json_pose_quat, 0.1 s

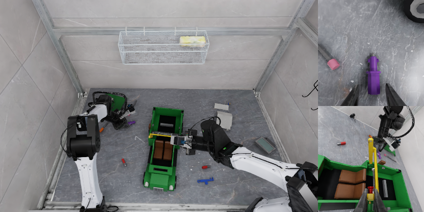R 283 0 185, 38 82 -43, 84 -12 52, 11. L 476 253 24, 25 -46 -85, -89 -46 -1, 42. Camera -111 65 899, 63 0 -78, 0 -100 0
{"right": {"position": [0.283, 0.000, 0.185], "rotation": [0.138, -0.541, -0.649, -0.516], "gripper": 0.011}, "left": {"position": [0.476, 0.253, 0.024], "rotation": [0.137, 0.822, -0.499, 0.237], "gripper": 0.042}}

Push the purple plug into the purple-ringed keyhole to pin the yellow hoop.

{"right": {"gripper": 0.000}, "left": {"position": [0.478, 0.245, 0.020], "rotation": [0.139, 0.820, -0.499, 0.242], "gripper": 0.043}}
